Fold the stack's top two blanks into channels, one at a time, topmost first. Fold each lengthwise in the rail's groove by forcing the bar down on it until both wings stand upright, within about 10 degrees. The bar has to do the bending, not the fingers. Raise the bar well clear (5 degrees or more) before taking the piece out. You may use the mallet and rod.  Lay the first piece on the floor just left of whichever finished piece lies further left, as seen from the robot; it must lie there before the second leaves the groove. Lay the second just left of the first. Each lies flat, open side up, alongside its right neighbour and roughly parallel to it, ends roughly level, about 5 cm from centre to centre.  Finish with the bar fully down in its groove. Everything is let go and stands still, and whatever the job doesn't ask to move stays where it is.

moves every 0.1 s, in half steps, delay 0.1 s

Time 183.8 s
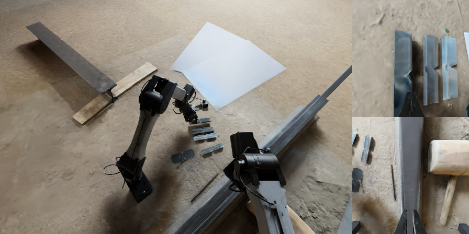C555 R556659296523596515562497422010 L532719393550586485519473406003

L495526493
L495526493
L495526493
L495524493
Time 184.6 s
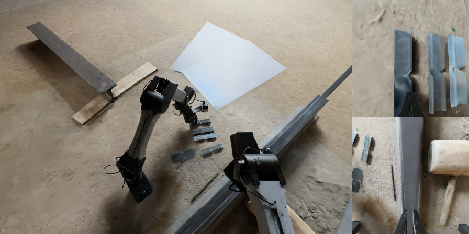C555 R556659296523596515562497422010 L532722393551585485518473405003

L500500500500500500499
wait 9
R498504499 L500502500500500500514
R498508499 L500502500500500500512
R498512499 L500502500500500500509
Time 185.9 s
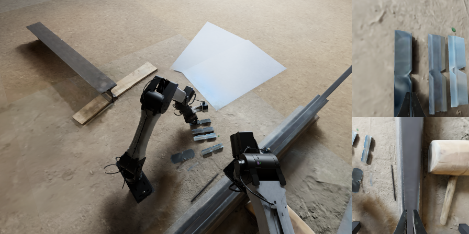C555 R556659296523596516562498422010 L532723393551585485518473405014

R500516497
R501520496497500500500 L497494503
R503518497496500502500 L498488506
R504522498 L492472506
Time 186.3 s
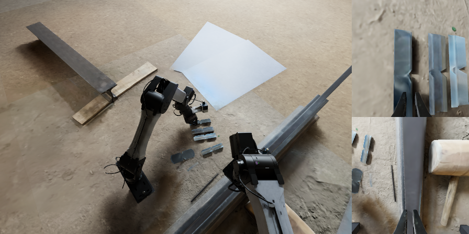C555 R556661296523596515562497422010 L532723393551585485518473405014

R504528498496500505500 L491456508
R504544501493500508500 L480420502
R505560504491500511500 L472380499
R509586505485500514500 L469362487505500497500
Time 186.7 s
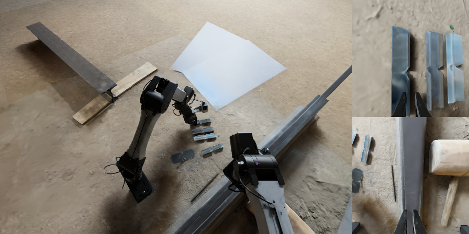C555 R556661296522596516562498422010 L530719393549585483518471406014

R510610506483500517500 L466366466505502497500
R512632508480500517500 L466402444
R512650508476498519500 L467434437
R510662506473498519500 L473456448
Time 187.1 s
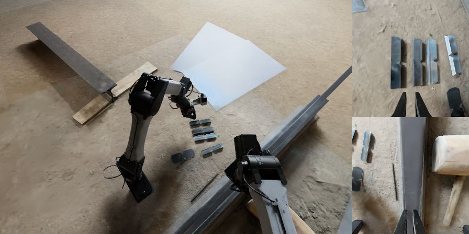C555 R557667297516598514562501422010 L527702389551585486518474405014

R510670503473498519500 L480460459
R506670500474500518500 L487464473
R504666495477498517500 L491466479
R498644490480498514500 L492472485
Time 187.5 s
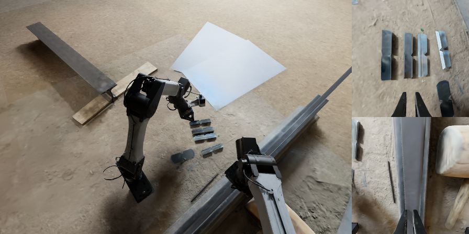C555 R559681298509599507562500421010 L525699385550585485518472406014

R496622486482498511500 L493476486
R493604481485498508500 L494478489
R493592478486498507500 L496478489
R492584475488498505500 L495476490
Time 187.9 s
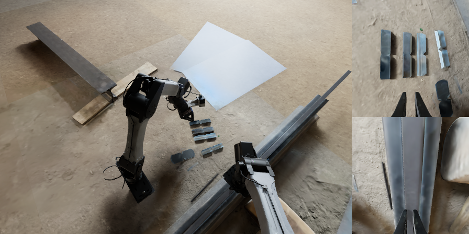C555 R560691298508600505562500422010 L524699385550585485518472406014

R492582472488498505500 L495476490
R492582469486498507500 L497480492
R492582467485498505500 L500488494
R492586464484498507500 L498498496
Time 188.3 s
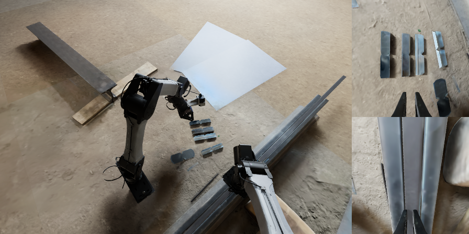C555 R560693298508599507562501422010 L524696384551585486518474405014

R490592462482498506500 L498502496
R492592464481500507500 L498502499
R492590464479500506500
R492590464478500507500
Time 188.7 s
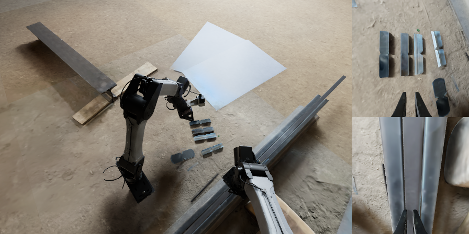C555 R560693298508599509562502422010 L524696383551585485517473405014

R490590462478500507500
R492592464478500507500
R492590464478500507500
R490592462478498507500
R492590464478500507500
R492570467478500507500
R492550472478500507500
R493524478478498507500
R492498482479500506500
R493482486484500507500
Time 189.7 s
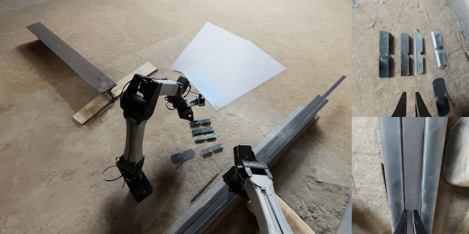C555 R559693299507600506562501422010 L524696383551585485517473405014

R496468486486500504500
R497472485486500504500
R496486480485500503500
R497506476483500504500
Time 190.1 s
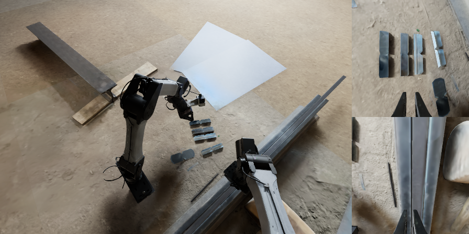C555 R559684301506600507562502422010 L524696383551585485517473405014

R497520473483500504500
R498524477486500504500
R497524482487500502500
R499524486490500502500
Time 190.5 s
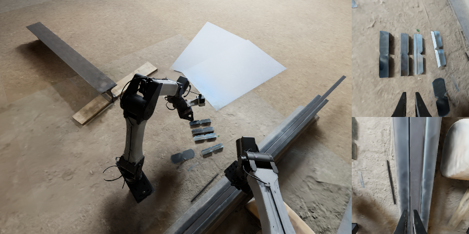C555 R559684300505600505562500422010 L524696383551585485517473405014

R499522486490500502500
R500520487492500501500
R499514489493500502500
R499508492
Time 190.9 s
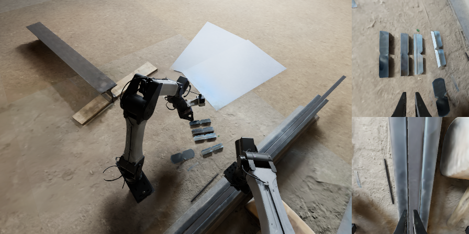C555 R559686299505600502562498422010 L524696383551585485517473405014

R501506493
R501504496
R501504496
hold
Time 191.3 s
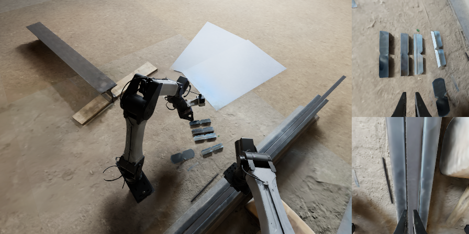C555 R558687298504600500562498422010 L524696383551585485517473405014

hold
R500482494503500497540 L502502501500498500540
R499466486505498494540 L502502501500498500540
R498438475509498489538 L502502501500498500535
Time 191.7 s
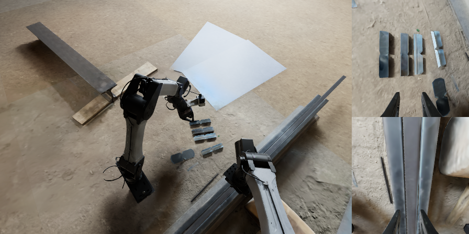C555 R558688296504600498562496422049 L524696383551585485517473405053

R496406470515498486517 L500502500500500500514
R501384477521500484509 L500502500500500500508
R498386480523500483500
R494414482517500486500
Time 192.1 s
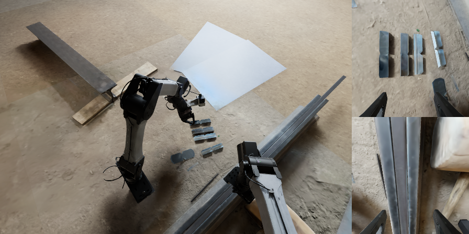C555 R559678292508600503562497422066 L524696383551585485517473405066

R494440482510500488500
R496458489508502491500
R498464493508502491500
R498464496509502492500
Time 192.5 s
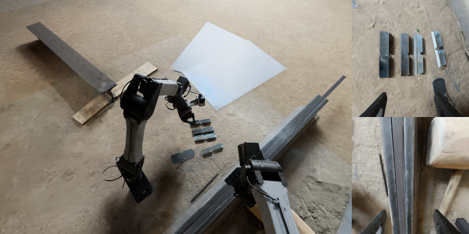C555 R559674289511599504562496422066 L524696383551585485517473405066

R497462500509500492500
R497462500511500494500
R497462503510500495500
R497462503510500495500
